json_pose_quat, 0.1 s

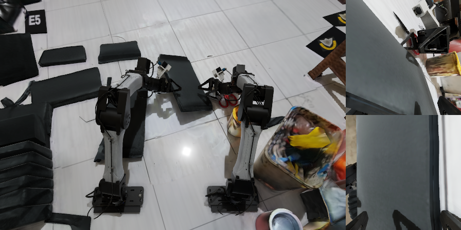R 494 -151 50, 21 87 -45, 14 -48 -86, 92. L 472 -1 95, 8 -88 -46, -50 -43 75, 87. Camera -121 9 876, 50 0 -87, -1 -100 0
{"right": {"position": [0.494, -0.151, 0.050], "rotation": [0.508, -0.852, -0.009, -0.128], "gripper": 0.092}, "left": {"position": [0.472, -0.001, 0.095], "rotation": [0.493, 0.830, -0.199, 0.167], "gripper": 0.087}}

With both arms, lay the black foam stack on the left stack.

{"right": {"position": [0.493, -0.151, 0.050]}, "left": {"position": [0.484, -0.010, 0.104], "rotation": [0.478, 0.843, -0.139, 0.207], "gripper": 0.080}}
